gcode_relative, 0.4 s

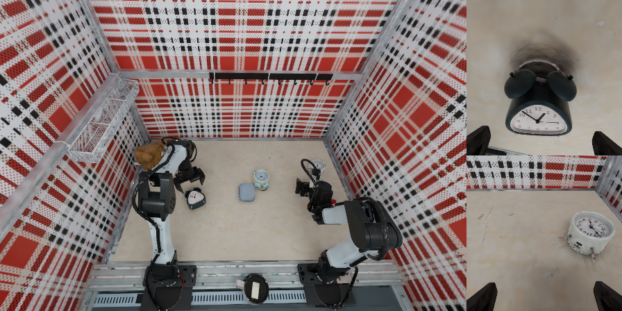R 391 -320 79, 93 -8 -36, -7 -100 4, 92. L 351 251 87, -18 -10 -98, 46 -89 1, 91. Camera -123 76 888, 64 -2 -77, -2 -100 2

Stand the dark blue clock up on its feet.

T2 G91 G1 X4.8 Y1.6 Z0.3 A-0.5 B0.5 C0.2 S92.2
